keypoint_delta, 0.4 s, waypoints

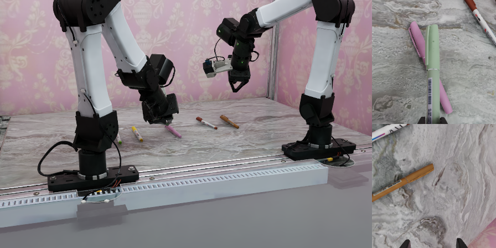R 163 235 1361, -8 83 56, -1 -56 83, 36. L -57 316 1201, 22 67 71, 96 -27 -5, 10. Camera 376, 0 26 96, 100 0 0

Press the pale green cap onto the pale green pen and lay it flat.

R522498503477508456505536457 L521519503389496518408481505
